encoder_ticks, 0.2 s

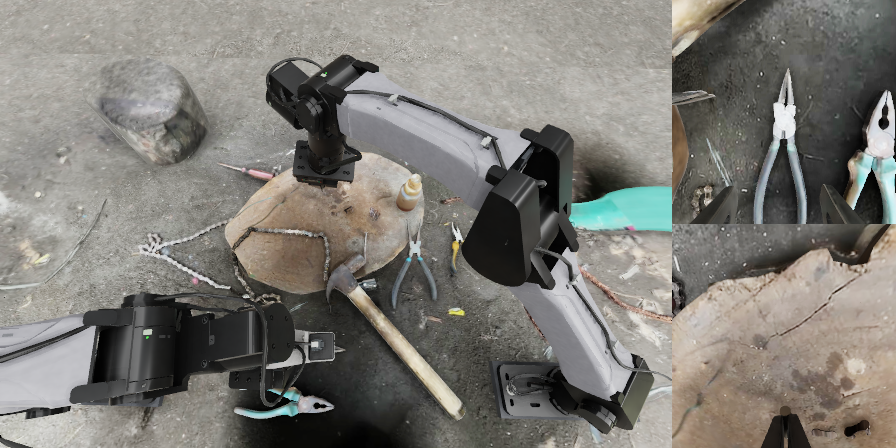R joints 49 146 137 -73 2 51, 348 23 298, 10 9 -99, -4 -99 -10, 4. L joints -80 83 42 -25 3 8, 52 66 295, 4 -40 -92, -100 -4 -3, 55. Camera 37 -12 808, 40 1 -92, 3 -100 0
2602,3708,3607,1223,2068,2629,4,1135,2991,2523,1768,2077,2134,55

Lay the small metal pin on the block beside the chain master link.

2592,3713,3609,1227,2068,2629,0,1135,2991,2523,1769,2077,2134,55
